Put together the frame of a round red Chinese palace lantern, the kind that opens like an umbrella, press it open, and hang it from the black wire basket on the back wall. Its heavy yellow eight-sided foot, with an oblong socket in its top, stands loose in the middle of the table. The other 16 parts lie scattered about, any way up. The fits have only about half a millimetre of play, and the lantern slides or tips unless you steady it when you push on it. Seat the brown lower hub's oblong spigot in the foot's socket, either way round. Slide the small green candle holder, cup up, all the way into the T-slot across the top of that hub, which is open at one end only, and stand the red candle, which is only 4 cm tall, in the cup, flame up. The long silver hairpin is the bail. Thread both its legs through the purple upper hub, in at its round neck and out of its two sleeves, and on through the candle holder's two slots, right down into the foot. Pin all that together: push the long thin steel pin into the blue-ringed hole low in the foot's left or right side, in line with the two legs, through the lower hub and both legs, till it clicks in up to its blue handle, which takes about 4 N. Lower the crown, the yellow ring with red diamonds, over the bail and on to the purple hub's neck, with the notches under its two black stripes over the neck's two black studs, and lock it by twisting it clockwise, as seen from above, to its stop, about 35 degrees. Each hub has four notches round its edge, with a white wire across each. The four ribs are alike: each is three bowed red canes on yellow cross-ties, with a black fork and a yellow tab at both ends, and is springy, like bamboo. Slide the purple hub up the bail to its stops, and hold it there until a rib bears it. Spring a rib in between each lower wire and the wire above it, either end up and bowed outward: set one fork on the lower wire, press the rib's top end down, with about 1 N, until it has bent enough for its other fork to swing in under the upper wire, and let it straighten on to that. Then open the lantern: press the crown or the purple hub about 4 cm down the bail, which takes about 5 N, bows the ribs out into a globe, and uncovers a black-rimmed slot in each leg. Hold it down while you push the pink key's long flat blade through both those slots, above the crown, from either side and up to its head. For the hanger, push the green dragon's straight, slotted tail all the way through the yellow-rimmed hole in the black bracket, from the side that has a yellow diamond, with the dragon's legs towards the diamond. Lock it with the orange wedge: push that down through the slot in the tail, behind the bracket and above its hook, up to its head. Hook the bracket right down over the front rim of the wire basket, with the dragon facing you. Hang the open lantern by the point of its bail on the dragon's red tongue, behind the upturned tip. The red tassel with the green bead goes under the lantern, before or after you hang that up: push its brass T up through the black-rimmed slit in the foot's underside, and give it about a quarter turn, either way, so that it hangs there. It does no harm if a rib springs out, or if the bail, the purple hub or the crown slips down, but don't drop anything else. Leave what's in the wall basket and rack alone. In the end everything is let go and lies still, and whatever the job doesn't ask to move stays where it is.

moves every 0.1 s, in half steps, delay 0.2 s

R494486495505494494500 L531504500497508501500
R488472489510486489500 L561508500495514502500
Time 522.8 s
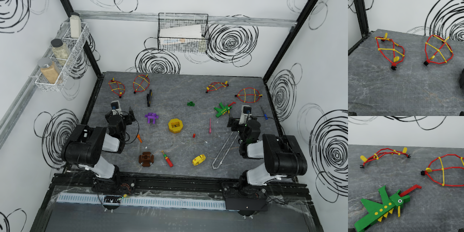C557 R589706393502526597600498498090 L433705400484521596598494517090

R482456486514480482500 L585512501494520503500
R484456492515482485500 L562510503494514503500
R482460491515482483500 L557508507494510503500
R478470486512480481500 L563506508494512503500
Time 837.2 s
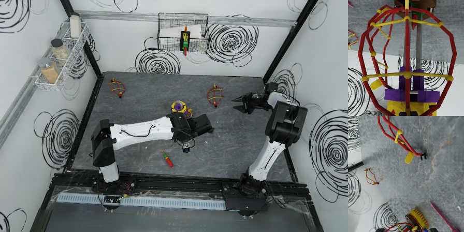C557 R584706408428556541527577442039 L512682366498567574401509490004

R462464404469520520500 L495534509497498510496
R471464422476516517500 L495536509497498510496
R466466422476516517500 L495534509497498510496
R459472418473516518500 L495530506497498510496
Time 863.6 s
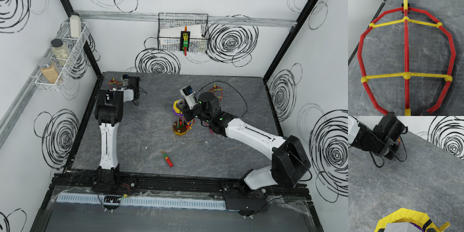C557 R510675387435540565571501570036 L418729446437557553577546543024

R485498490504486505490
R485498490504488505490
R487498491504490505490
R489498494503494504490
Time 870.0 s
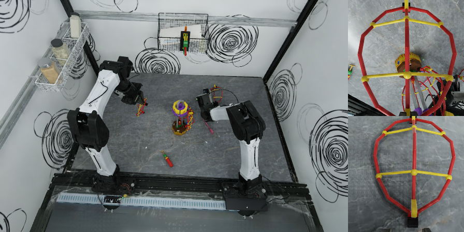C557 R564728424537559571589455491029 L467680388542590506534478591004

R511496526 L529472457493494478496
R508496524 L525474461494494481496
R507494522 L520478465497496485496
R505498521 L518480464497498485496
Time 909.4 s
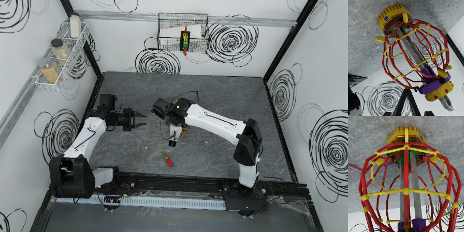C557 R509690371511586549404497527004 L470688370580553528501452588029

R492512503494500499496
R492512503493500501496
R492512503493500501496
R495510502
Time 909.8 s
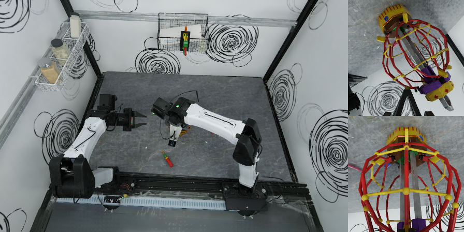C557 R509690371511587548404498527004 L470688370580553528501452588029

R497508501
R498506499
R496504495
R496502495
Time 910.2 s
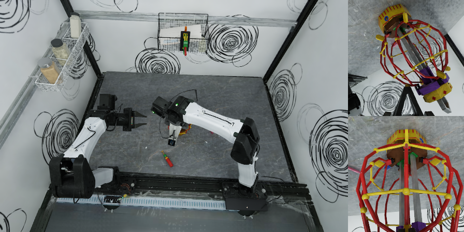C557 R509691372512588546404498528004 L470688370580553528501452588029

R496502495
R497502496
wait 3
R500502500
R497502501
R496502503
R496502503
R496500503
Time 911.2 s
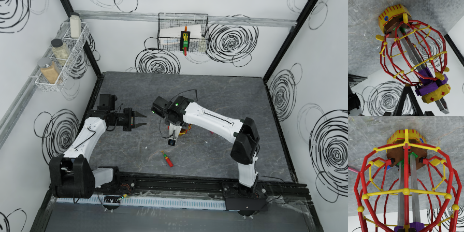C557 R509692372512588546404499528004 L470688370580554528501452588029

R496496503
R496496503
R496496503
hold
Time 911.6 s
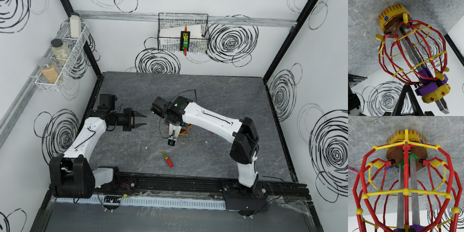C557 R508692372512588546404499527004 L470688370580554528501452588029

hold
hold
hold
R497496501
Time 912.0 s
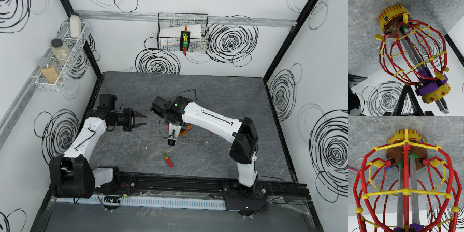C557 R508692372512588546404499527004 L470688370580554528501452588029

R497496501
R497494501
R497494501
R499494502
R499494502
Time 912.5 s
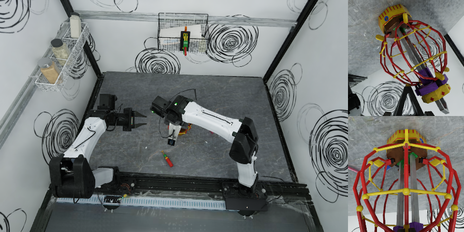C557 R508691372513588546404499527004 L470688370580554528501452588029

R499494502
R497492501
R497492501
R497494501
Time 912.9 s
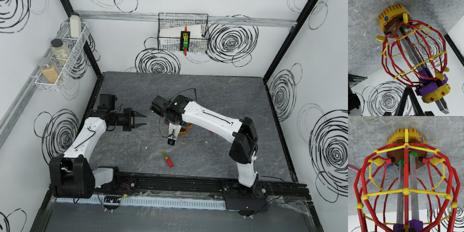C557 R508690372513588546404499527005 L470688370580554528501452588029

R499496502
R499496502
R497496501
R498496499
R498496499
R499496502
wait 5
R500496500
R498492499
R500494500
R500494500
R500496500500500500526
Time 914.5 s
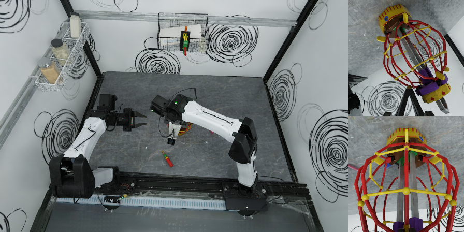C557 R508689372512588546404499527005 L470688370580554528501452588029

R500496500500500500526
R501498498500500500519
R508504497
R511506497
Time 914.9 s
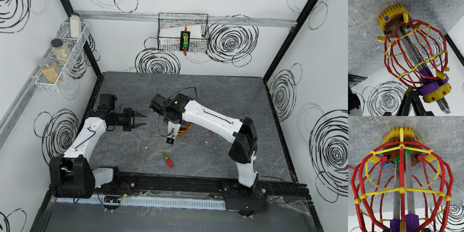C557 R507688373510588547404496527029 L470688370580554528501452588029

R511506497
R509506496
R508506497
R508506497
R506504497
R505500498
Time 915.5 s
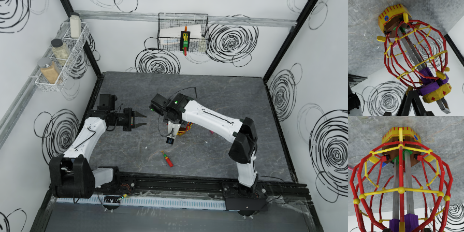C557 R507689372510588546404497527029 L470688370580554528501452588029

R504498500
R504498500
R503498499
R503496499
R502496501
R502496501
R499496502
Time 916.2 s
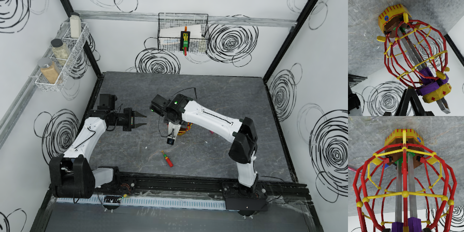C557 R508690372511588546404498527029 L470688370580554528501452588029

R499496502
hold
R507496490499504497500 L500498509512504506520
R517494480497508494500 L499498515525506513520
R507484461496516503500 L507492517538514518511
R491472444496522512500 L519486516548520520500
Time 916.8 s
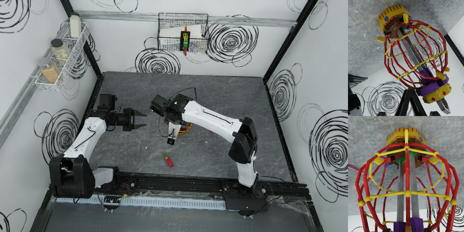C557 R509690371514588545404500529029 L470688371579554529502450587049

R471458442500528527500 L525480513552526522500
R463452449500532538500 L528476512556528522500
R472458463499538545510 L525472513558526523500
R481464472498542548510 L526468516561526522500
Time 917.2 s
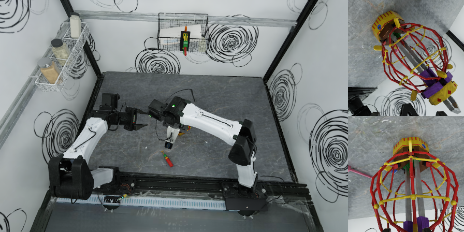C557 R507686364513589544408494539029 L472688372577556531516436575049

R487472477496544547506 L526466516561526522500
R490482481495544549500 L525466517561526522500
R490494484493544548500 L524466519561526522500
R490500488493544548500 L526462520563526521500
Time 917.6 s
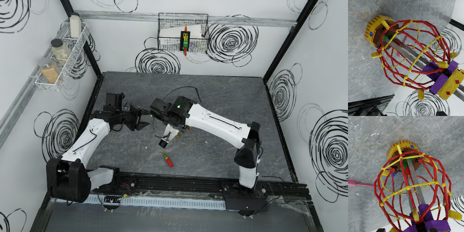C557 R507681361505590543420477556039 L476686373575557534532424556049

R490500493493544548500 L526460520563526521500
R493502496494544551500 L527458518563528521500
R497504501494544551500 L527456518564528520500
R498504504494544551500 L527456518566528521500
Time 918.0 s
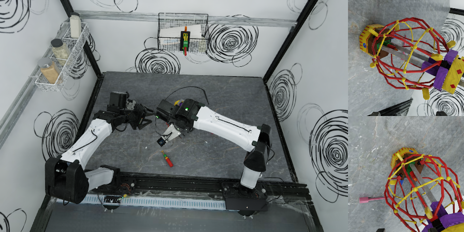C557 R509682358497591541439466571039 L480684374574556537546418533049

R496504507496544552500 L529458517566526521500
R498506508496544552500 L529456517566526521500
R503510508496544552500 L529454517564526520500
R502510510495542554500 L528452519564526520500
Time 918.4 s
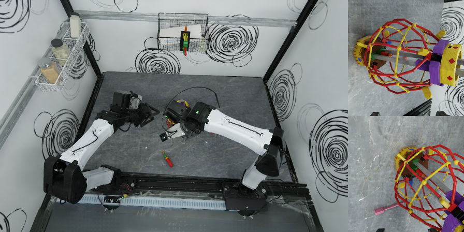C557 R515685358491591541462458583039 L484682375574555540558418506049

R503510513497542555500 L528452519564528520500
R502510514497542555500 L530454520566528521500
R502510517497542553500 L531458518564528520500
R502510519497542553500 L532462517564528520500
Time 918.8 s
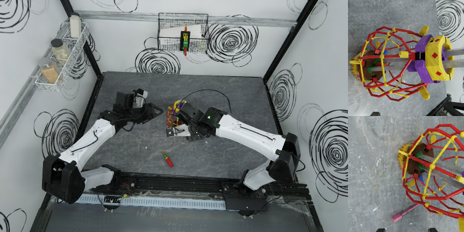C557 R521689358484589542489456589039 L487679376574552543564426479049

R503510520499540554500 L531460518562528519500
R503510520498540555500 L531458518564526520500
R504510522498538555500 L534456517564526520500
R504508527500538556500 L535456516564528520500
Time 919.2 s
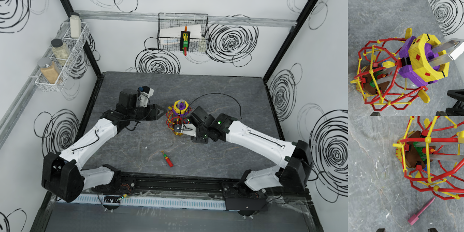C557 R528694359478587545517458589039 L491677377575550544567441455049

R506510528501536555500 L534456517563528517500
R508512529503536555500 L534456517563528517500
R508512533505534556500 L533456515563528517500
R510512537505534556500 L536454514565528518500
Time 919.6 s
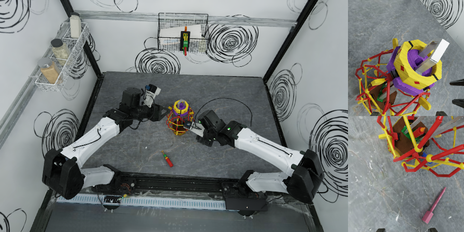C557 R535700361473583549543465583039 L495675378576547545564461434049

R516514540506532553500 L536456514560526515500
R522518541506530548500 L536458514554522512500
R518516539507524542500 L531462514546518511500
R521518538508524540500 L530466516537514506500
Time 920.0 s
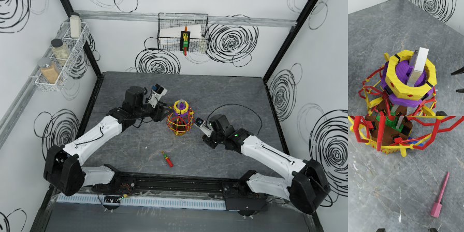C557 R544708364470579553565476572039 L499673379578544545557483419049

R522518541509522539500 L532470517530510502500
R528522542509524539500 L534476517525508499500
R527522543510522537500 L535482516522506498500
R523520543512518533500 L532482517520504497500
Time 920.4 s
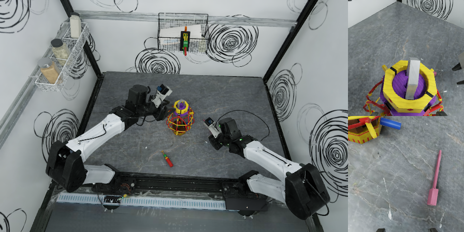C557 R554716366471577557579486560039 L502673381578543545552493415049

R516516540511514531500 L530480516518504496500
R508506538513510527500 L527478514518504496500
R501498537515508523500 L523478512516504495500
R492488532515502519500 L520474510516502495500
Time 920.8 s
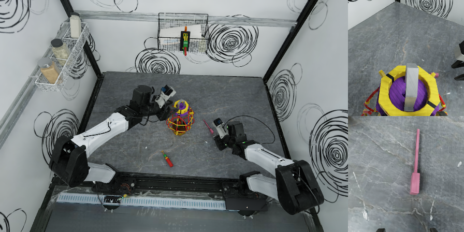C557 R561724369471575559587495548039 L505675382578543545551496414049

R493490523512500515500 L521474511514502494500
R493492519509500514500 L523476512514502494500
R495500513506500510500 L523476512514502494500
R497502510504500509500 L523476512514502494500
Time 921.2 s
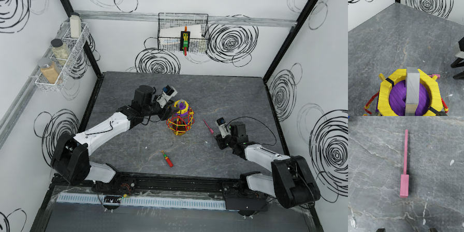C557 R563725371471573562589498545039 L506675383578543545551497414049

R493496510504498509500 L524478510513502493500
R491492513507498508500 L524482510512502495500
R486490513507496508500 L522484509509502496500
R486490513507496508500 L519482507509502496500
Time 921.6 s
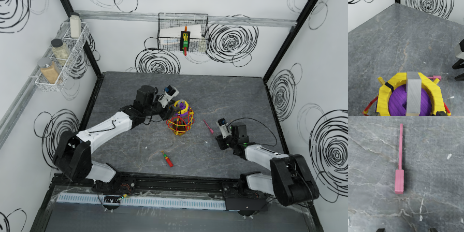C557 R564727370472574561590498544039 L508676384579542545551498414049

R486488513507496508500 L516482504509502496500
R486488513507496508500 L514482503509502496500
R489488512507496508500 L515482501509502496500
R492490512506498505500 L515482501509502496500
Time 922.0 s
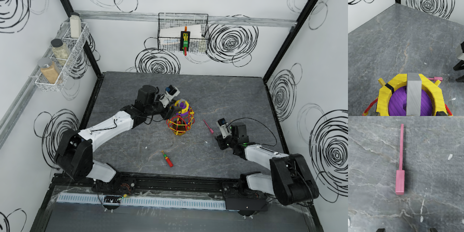C557 R563727371470573561590499544039 L509676385578542546551498414049

R496492507504498505500 L515482501509504496500
R498496504 L510482503507502495500
L504484505506502497500
L504486502
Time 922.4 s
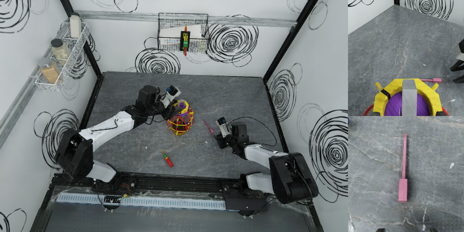C557 R562725372467571563589501545039 L510676385579541545550499414049

L502490501
hold
R501504498
hold
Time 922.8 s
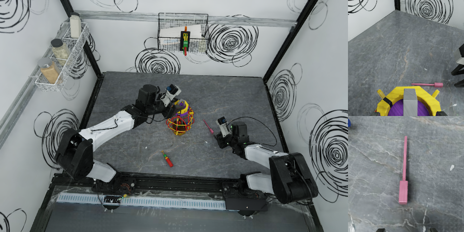C557 R562725372467570563589501545039 L511674385580539546550500413049

hold
hold
hold
R498492508506502501500 L501502498498500499460
